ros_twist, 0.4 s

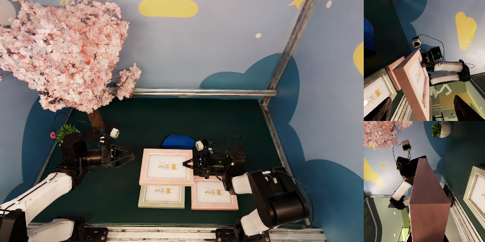R 220 -92 178, 0 100 0, -1 0 -100, 18. L 237 118 221, 16 -98 -9, -30 -13 94, 84. Camera -130 -75 868, 64 0 -77, 1 -100 0

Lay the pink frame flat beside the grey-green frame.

right_twist: {linear: {x: 0.001, y: 0.000, z: -0.003}, angular: {x: 0.00, y: 0.01, z: 0.00}}
right_gripper: {position: 0.000}
left_twist: {linear: {x: 0.029, y: -0.055, z: 0.050}, angular: {x: 0.37, y: -0.51, z: -0.31}}
left_gripper: {position: 0.056}
